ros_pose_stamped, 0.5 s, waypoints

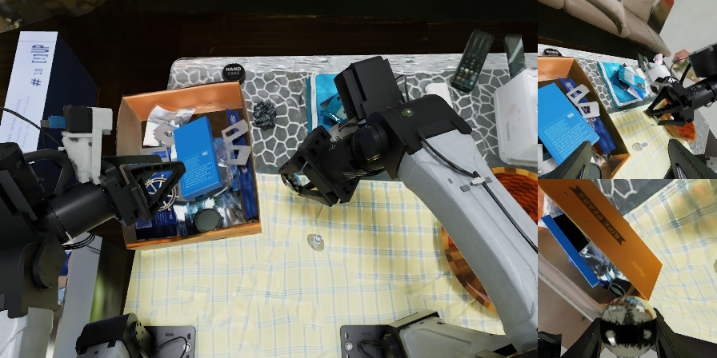R 255 -44 172, 2 59 -81, -57 -65 -49, 47. L 245 140 257, 60 -73 -33, -43 -64 64, 69. Camera 52 -2 719, 35 0 -94, -1 -100 0
right_pose: {position: {x: 0.2548, y: -0.0440, z: 0.1719}, orientation: {x: -0.905, y: 0.288, z: 0.085, w: 0.300}}
right_gripper: {position: 0.0466}
left_pose: {position: {x: 0.2448, y: 0.1400, z: 0.2565}, orientation: {x: 0.813, y: -0.056, z: 0.400, w: 0.420}}
left_gripper: {position: 0.0688}

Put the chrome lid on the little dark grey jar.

right_pose: {position: {x: 0.2531, y: 0.0041, z: 0.2205}, orientation: {x: -0.845, y: 0.285, z: 0.192, w: 0.409}}
right_gripper: {position: 0.0404}
left_pose: {position: {x: 0.2305, y: 0.1036, z: 0.2528}, orientation: {x: 0.752, y: -0.050, z: 0.380, w: 0.536}}
left_gripper: {position: 0.0680}
